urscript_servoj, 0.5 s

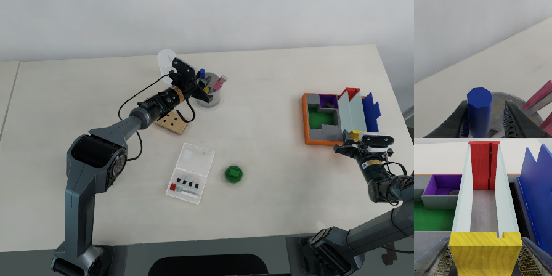R joints -49 114 -28 -46 -57 8, 333 -485 63, 90 -11 -43, -13 -99 -1, 58. L joints -18 135 -88 43 -25 -37, 539 -15 116, 69 -63 -36, -67 -74 0, 31. Camera 10 -5 860, 39 -1 -92, -5 -100 -1
servoj([-0.8589, 1.9824, -0.4865, -0.7971, -1.0030, 0.1379]) # right
rq_move(107) # right
servoj([-0.3217, 2.3568, -1.5273, 0.7583, -0.4303, -0.6405]) # left
rq_move(176) # left

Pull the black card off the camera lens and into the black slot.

servoj([-0.9189, 1.8354, -0.4428, -0.9245, -0.9460, 0.2460]) # right
rq_move(105) # right
servoj([-0.2941, 2.2713, -1.4302, 0.7904, -0.4522, -0.6541]) # left
rq_move(173) # left
